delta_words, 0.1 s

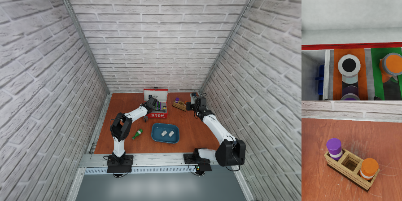R 344 687 527, -5 58 82, 100 0 6, 47. L -2 782 568, 2 72 70, 100 2 -4, 40. Camera 906, 0 77 63, 100 0 0

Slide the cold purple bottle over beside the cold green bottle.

R right 0 tipaway 0 open 1 L down 7 away 2 tipaway 1 tipright 1 open 1
